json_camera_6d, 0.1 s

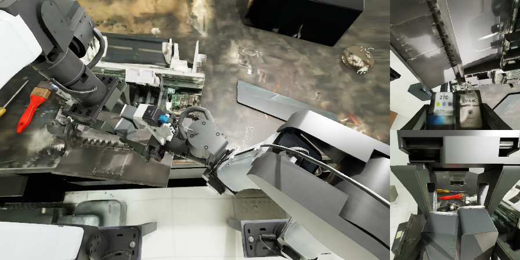R -143 -9 456, -94 -32 14, 35 -86 37, 76. L -171 -25 448, 25 47 85, 35 -86 38, 64. Camera 568, 1 -38 -92
{"right": {"position": [-0.143, -0.009, 0.456], "rotation": [0.001, -0.392, -0.920, 0.350, -0.862, 0.367], "gripper": 0.076}, "left": {"position": [-0.171, -0.025, 0.448], "rotation": [-0.904, -0.202, 0.378, 0.349, -0.858, 0.376], "gripper": 0.064}}

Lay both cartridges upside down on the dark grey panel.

{"right": {"position": [-0.144, -0.010, 0.456], "rotation": [0.000, -0.392, -0.920, 0.349, -0.862, 0.368], "gripper": 0.068}, "left": {"position": [-0.172, -0.025, 0.448], "rotation": [-0.904, -0.200, 0.377, 0.347, -0.859, 0.377], "gripper": 0.060}}
